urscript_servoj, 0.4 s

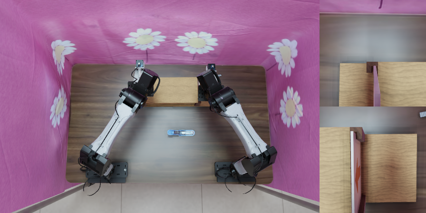R joints 29 98 95 -69 11 28, 347 -151 204, 37 -1 -93, -1 -100 1, 35. L joints -32 99 94 -59 -15 -29, 377 131 209, 50 1 -86, 1 -100 0, 3. Camera 82 57 1314, 17 0 -99, 0 -100 0
servoj([0.5137, 1.7081, 1.6610, -1.1984, 0.1974, 0.4846]) # right
rq_move(160) # right
servoj([-0.5548, 1.7260, 1.6477, -1.0373, -0.2656, -0.4991]) # left
rq_move(248) # left

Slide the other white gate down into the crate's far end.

servoj([0.5265, 1.6839, 1.6704, -1.2120, 0.1970, 0.4912]) # right
rq_move(161) # right
servoj([-0.5554, 1.7260, 1.6477, -1.0373, -0.2664, -0.4991]) # left
rq_move(255) # left
